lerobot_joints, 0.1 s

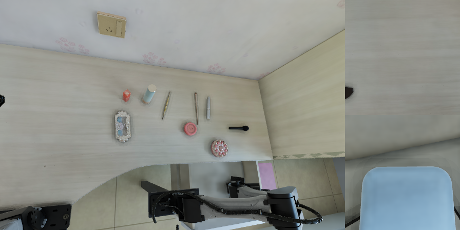R joints -87 137 43 42 10 12, -9 -634 -135, -14 -62 -78, -98 22 0, 88. L joints 12 77 98 -84 7 12, 279 269 309, 47 -2 -88, -4 -100 1, 93. Camera 146 8 705, 27 -32 -91, -4 -95 32
{"right_j1.pos": -86.9, "right_j2.pos": 137.0, "right_j3.pos": 42.8, "right_j4.pos": 42.2, "right_j5.pos": 9.6, "right_j6.pos": 12.1, "right_grip.pos": 94, "left_j1.pos": 12.1, "left_j2.pos": 77.4, "left_j3.pos": 98.5, "left_j4.pos": -83.6, "left_j5.pos": 6.8, "left_j6.pos": 12.1, "left_grip.pos": 100}

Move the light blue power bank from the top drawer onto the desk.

{"right_j1.pos": -86.9, "right_j2.pos": 137.1, "right_j3.pos": 42.8, "right_j4.pos": 42.2, "right_j5.pos": 9.6, "right_j6.pos": 12.1, "right_grip.pos": 90, "left_j1.pos": 12.1, "left_j2.pos": 77.4, "left_j3.pos": 98.5, "left_j4.pos": -83.6, "left_j5.pos": 6.8, "left_j6.pos": 12.1, "left_grip.pos": 100}
